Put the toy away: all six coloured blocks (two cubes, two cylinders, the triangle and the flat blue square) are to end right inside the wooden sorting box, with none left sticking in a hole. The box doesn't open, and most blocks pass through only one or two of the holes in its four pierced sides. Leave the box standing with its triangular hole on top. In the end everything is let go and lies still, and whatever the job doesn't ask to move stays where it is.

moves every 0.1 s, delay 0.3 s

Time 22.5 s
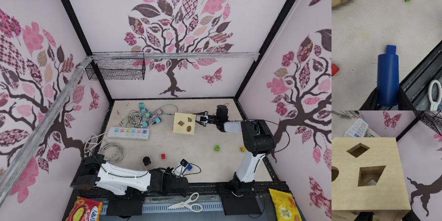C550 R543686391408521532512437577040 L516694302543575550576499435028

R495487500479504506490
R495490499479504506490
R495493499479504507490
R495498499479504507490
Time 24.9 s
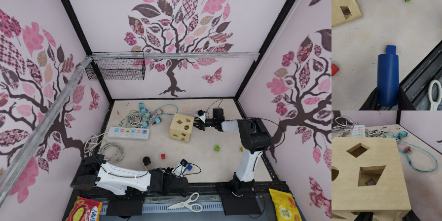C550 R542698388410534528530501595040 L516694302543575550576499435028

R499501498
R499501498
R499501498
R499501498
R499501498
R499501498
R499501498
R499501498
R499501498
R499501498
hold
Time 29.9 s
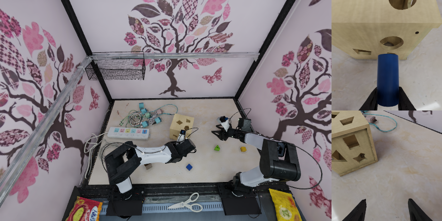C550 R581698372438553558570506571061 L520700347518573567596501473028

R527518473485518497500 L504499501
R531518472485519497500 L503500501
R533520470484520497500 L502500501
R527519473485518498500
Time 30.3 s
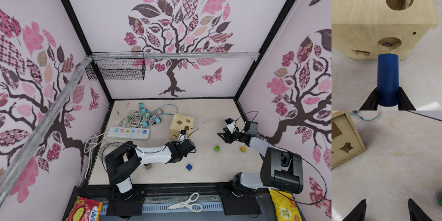C550 R590698368450559563581506559061 L521700348519572566596501472028

R529518471485519498500
R531519470484520498500
R525518472486518498500
R528518471485519498500
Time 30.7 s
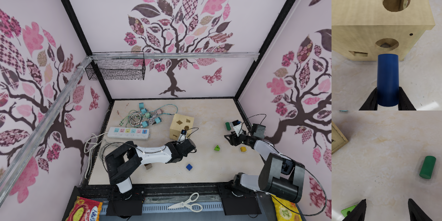C550 R602699362466567566591507541061 L522700348520572567596500471028

R530517469485520498500
R525516472486518499500
R527515473486518498500
R526512474487518498500
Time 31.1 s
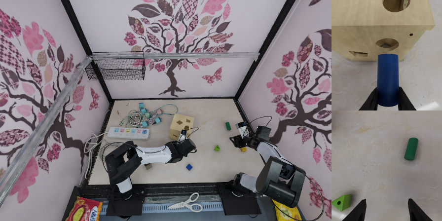C550 R611701357479573565597506524061 L522700348520572567596500471028

R527511476488517498500
R526510478489516498500
R521509483491513498500
R517509485492511499500
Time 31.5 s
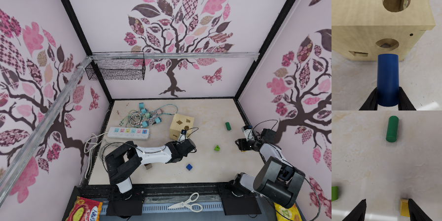C550 R620704351491580559600506507061 L522700348520572567596500471028

R514510486492510500500
R511510488493509500500
R509508490493507500500
R507509491494506500500
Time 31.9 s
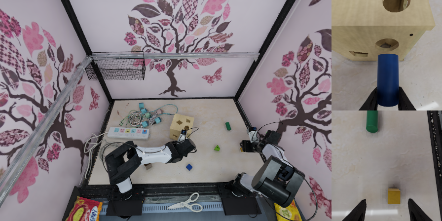C550 R626705348499583556600503497061 L522700348520572567596500471028

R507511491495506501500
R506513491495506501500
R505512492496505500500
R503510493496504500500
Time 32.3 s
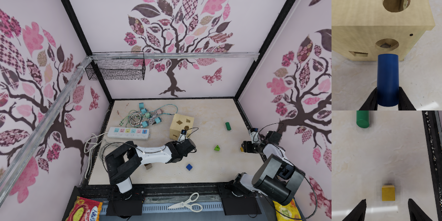C550 R629707346502585553600502492061 L522700348520572567596500471028

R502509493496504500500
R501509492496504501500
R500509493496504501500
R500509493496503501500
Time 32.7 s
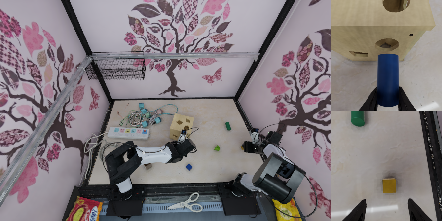C550 R630707346504585552599502490061 L522700348520572567596500471028

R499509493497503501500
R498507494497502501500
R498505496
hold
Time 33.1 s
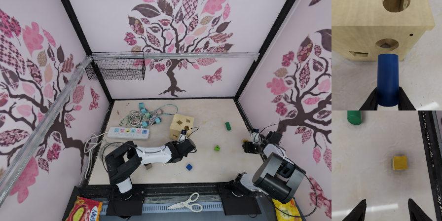C550 R631708345505586551599502488061 L522700348520572567596500471028

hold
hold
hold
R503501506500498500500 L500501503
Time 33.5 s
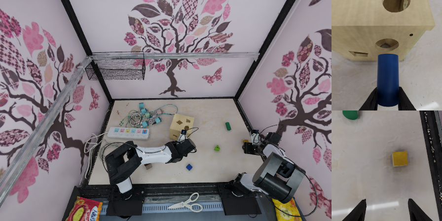C550 R631709344505587549599502486061 L522700348520572567596500471028

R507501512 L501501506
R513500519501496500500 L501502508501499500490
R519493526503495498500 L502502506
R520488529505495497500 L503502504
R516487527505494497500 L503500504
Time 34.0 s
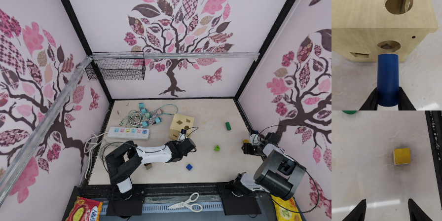C550 R630712343504588547599504486061 L521700349519572567596500472028

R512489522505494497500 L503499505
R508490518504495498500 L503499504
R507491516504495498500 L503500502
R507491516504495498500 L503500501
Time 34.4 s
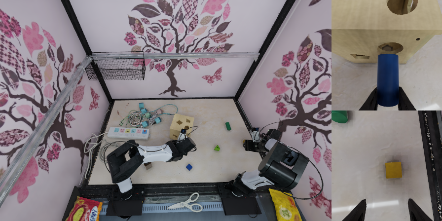C550 R635712349503589546599504487061 L521701350518572567596501473028

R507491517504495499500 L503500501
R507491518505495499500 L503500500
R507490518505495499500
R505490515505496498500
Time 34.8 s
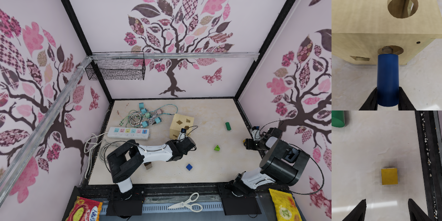C550 R637713351502589546599503489061 L522701351518572567596500473028

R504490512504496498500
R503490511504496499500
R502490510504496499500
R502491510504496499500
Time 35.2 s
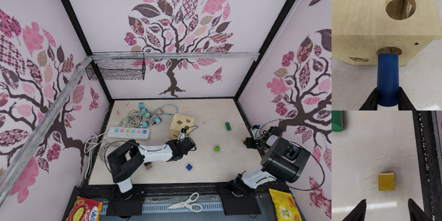C550 R639713353502589546599503489061 L522701351519571568596500473028

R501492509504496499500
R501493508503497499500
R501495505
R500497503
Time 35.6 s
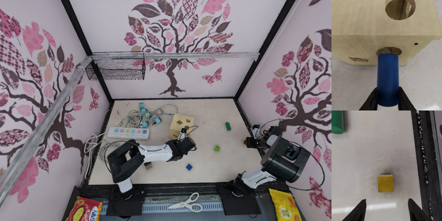C550 R639712354502588547600503491061 L522701351519571567596500473028

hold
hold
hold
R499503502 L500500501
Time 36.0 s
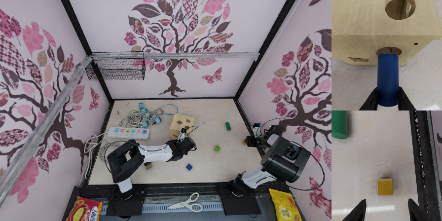C550 R640710356502587549600502493061 L522701351519571567596500473028

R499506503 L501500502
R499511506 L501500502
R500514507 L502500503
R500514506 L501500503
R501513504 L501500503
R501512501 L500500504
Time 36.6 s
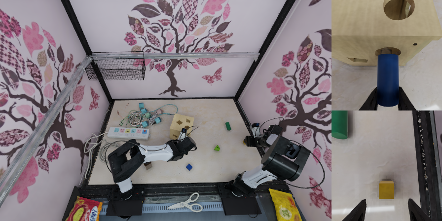C550 R639712357501587549600502494061 L523701351519571567596500472028

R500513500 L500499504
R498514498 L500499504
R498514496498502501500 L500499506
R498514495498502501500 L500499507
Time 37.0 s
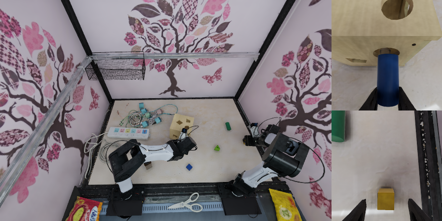C550 R640714360501586551600502496061 L523701351519572567596500472028

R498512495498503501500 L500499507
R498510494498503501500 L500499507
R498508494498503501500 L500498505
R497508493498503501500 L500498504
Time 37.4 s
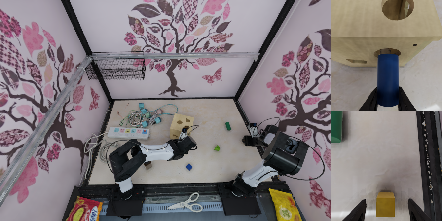C550 R640716361501586551600502496061 L523701352519572567596501472028

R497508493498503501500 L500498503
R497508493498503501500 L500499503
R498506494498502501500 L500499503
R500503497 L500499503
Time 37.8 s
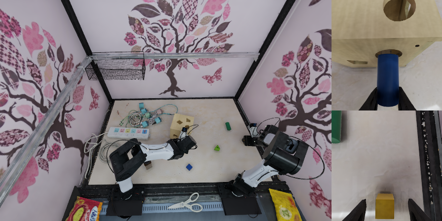C550 R640717361501586551600501496061 L523701353519572567596501472028

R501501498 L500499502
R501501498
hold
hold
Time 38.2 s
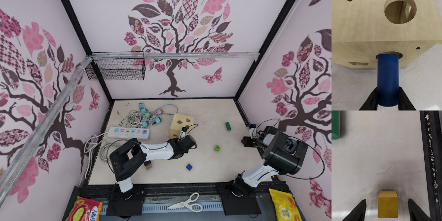C550 R639718360501587550600503494061 L523701354519571567596500472028

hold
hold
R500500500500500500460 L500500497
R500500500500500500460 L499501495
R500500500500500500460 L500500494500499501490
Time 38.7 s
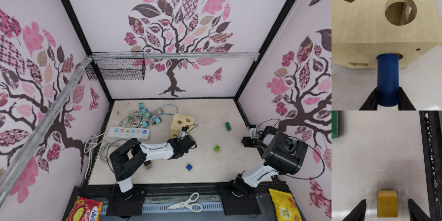C550 R639719359501587550600502494061 L523701354519571567596500472028

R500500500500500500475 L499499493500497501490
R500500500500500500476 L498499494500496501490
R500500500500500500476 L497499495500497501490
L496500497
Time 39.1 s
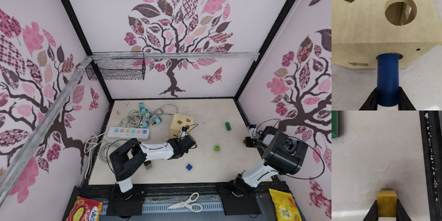C550 R639719359501587550600502494025 L523701354519571567596500472028

L496501497
L496501497
L496501497
L496501498
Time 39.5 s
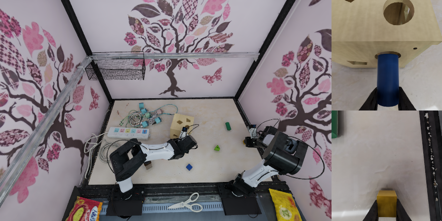C550 R639719359501587550600502494025 L524700353519571567596499473028

L496500499
L497500500
L498500500
hold
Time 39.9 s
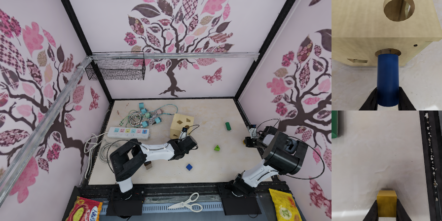C550 R639719359501587550600502494025 L524701352518572567597500474028

hold
hold
R500497500 L500500499
R500493500 L500500498
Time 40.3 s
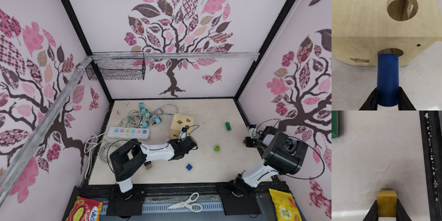C550 R639719359501587550600502494025 L523701352517572568597501475028

R500484500 L501500498
R500475500500502500490 L501500498
R501463501500506500490
R503456503500509499490
R503461504500509499490
R501468501500510500490
R500474498499510501490
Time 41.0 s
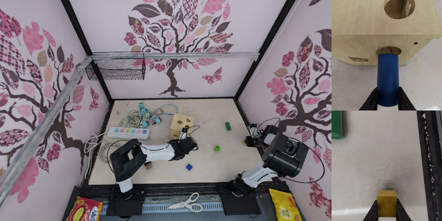C550 R638716358501588548600503492025 L523701352517572568597501475028

R501475498499510500490
R503473501501509499490
R503474503501508499490
R503478503501506499490
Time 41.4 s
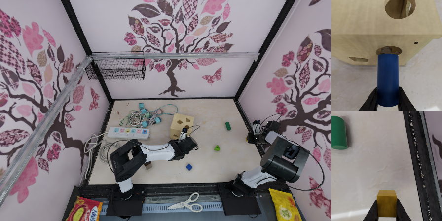C550 R638707359506588547598503483025 L523701352517572568597501475028

R502479503502505499490
R502479502502505498490
R503477503502505498490
R503477504503505498490
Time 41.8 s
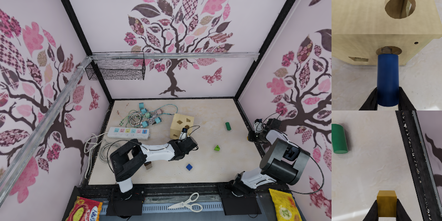C550 R639703359509589546597503476025 L523701352517572568597501475028

R504479505503504498490
R503483504503502498490
R502484504503501498490
R503484505503501498490
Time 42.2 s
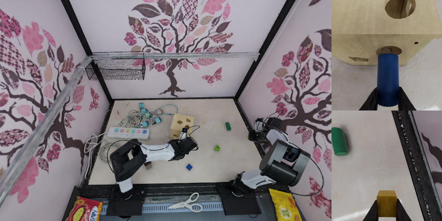C550 R639701358511589545596503472025 L523701352517572568597501475028

R503484505503501498490
R503486504503500498490
R501491502
R500497500
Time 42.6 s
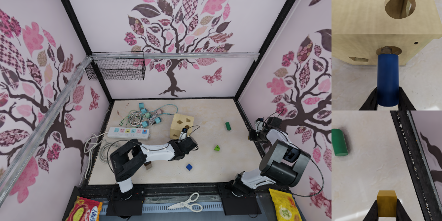C550 R639700359511589545596503471025 L523701352517572568597501475028

hold
hold
hold
hold
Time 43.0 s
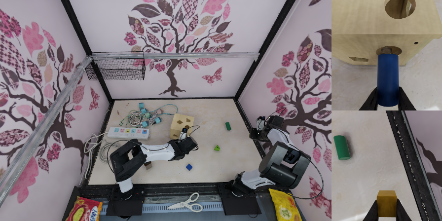C550 R639697359513587547595502470025 L523701352517572568597501475028

L500500501
L501499502
L501500503
L502500504
L503501505
L503501505
L503503506
L502504506
L502504507
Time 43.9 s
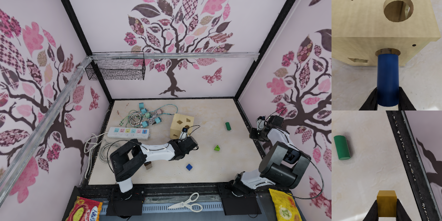C550 R639697359513587547595502470025 L524700352517571568597500475028

L502503506
L503503505
L502503504
L502503504
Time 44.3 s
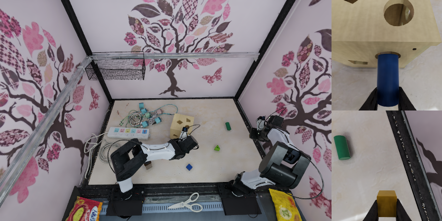C550 R639697359513587547596502470025 L524700353517571568597500476028

L502503504
L502503504
L502502503
L503502500
L503501499
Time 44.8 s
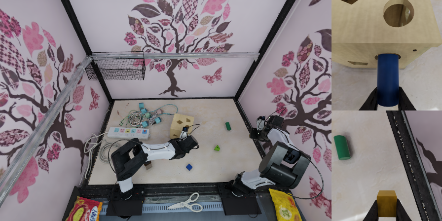C550 R639697359513587547596502471025 L524700354516571568597501475028

L503500499
L502500499
L502500499
L502500499
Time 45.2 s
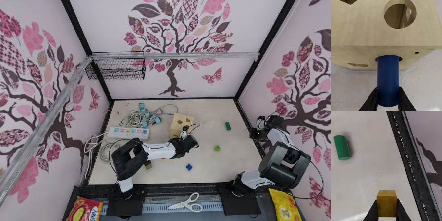C550 R639697359513587547596502471025 L524701354517571568597501475028

L502500499
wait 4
L501500502
L501500504
L503499508
L503498513
L503498516
L503497516501499501490
L501498513
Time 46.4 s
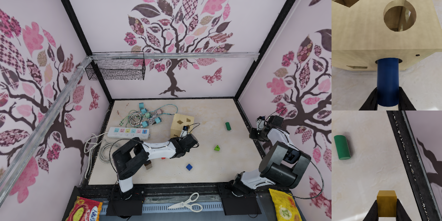C550 R639697359513587547596502471025 L525700355518572568597500475028

L500498510
L498499506
L497500504
L497500502500499501514
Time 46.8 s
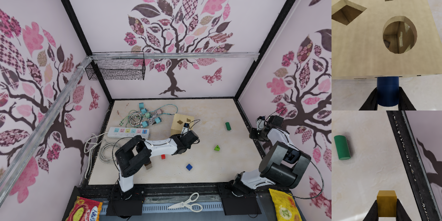C550 R639697359513587547596502471025 L527700360518571568597500475028

L496500502500499501512
L496500502500499501511
L496500502
L496500502
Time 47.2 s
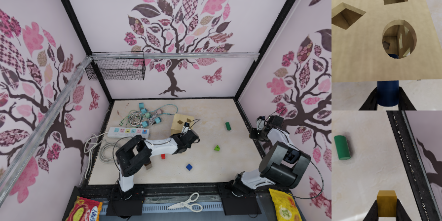C550 R639697359513587547596502471025 L528700361518571568597500474034

L497500501
L496500497501499501500
L495500494502499501500
L494500488505499500500
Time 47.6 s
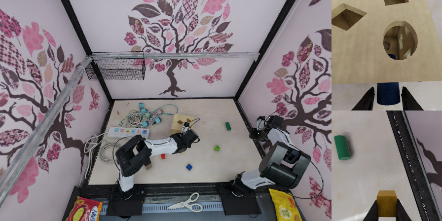C550 R639697359513587547596502471025 L527699361518571568597499475039

L491500483507499500500
L490498482507498499500
L494490486508498497500
L496484494507497495469
L496486498506497496469
L495489499504497497484
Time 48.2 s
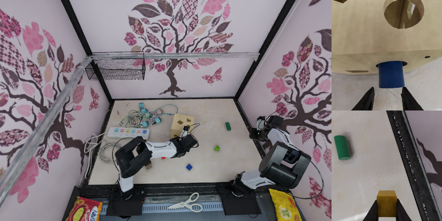C550 R639697359513587547596502471025 L525703356517570569596503474039

L495492498503498498500
L495493497503498498500
L495493497503498498500
L496493498502498498500
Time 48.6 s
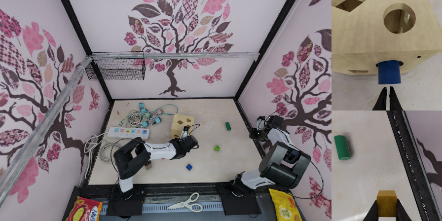C550 R639697359513587547596502471025 L526701356518568571597502474007

L498495499
L500498503
L501502506
L503503511
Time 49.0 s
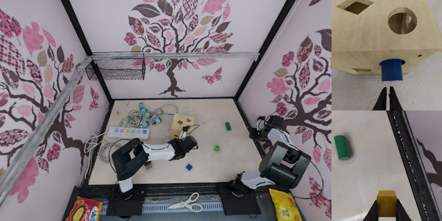C550 R639697359513587547596502471025 L525699356518566573597501476007

L505504515
L506505516
L507506516
L508508514499502502500
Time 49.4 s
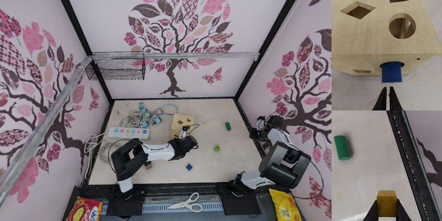C550 R639697359513587547596502471025 L525698356518565574597500476007

L509508513498503502500
L509508512498503502500
L509508512498503501500
L509509511498503501500
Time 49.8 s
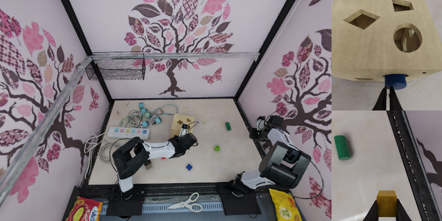C550 R639697359513587547596502471025 L525698360517564575598500478007

L509509509497503501500
L508509506497503501500
L508508504497504501500
L507508503497504501500
